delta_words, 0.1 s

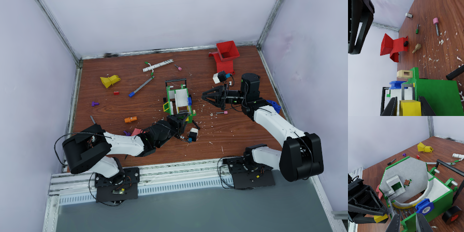R 119 722 471, -95 23 22, 29 31 91, 16. L 36 800 406, 66 25 71, 3 93 -36, 22. Camera 936, -2 89 46, 100 2 0

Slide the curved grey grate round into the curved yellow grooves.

R tipaway 0 open 1 L left 3 up 2 tipaway 9 ccw 1 tipright 2 close 1
